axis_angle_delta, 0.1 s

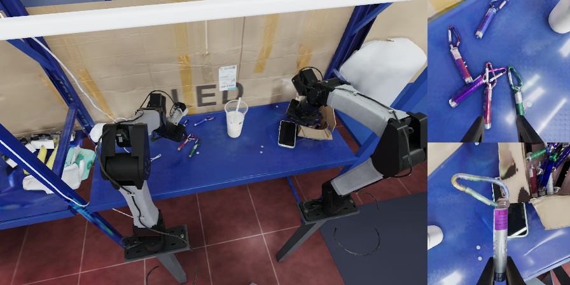R 307 -269 155, 40 -6 -92, -55 -82 -19, 12. L 380 173 84, 31 -46 -83, -65 -74 17, 36. Camera -248 159 815, 61 -12 -79, -19 -98 -1

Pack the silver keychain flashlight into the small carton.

right position: 1.3 -4.7 0.7; rotation: -0.87 0.42 0.25 7.7; gripper: 0.0
left position: -1.1 1.6 -1.8; rotation: 0.99 -0.05 -0.12 7.7; gripper: 3.7
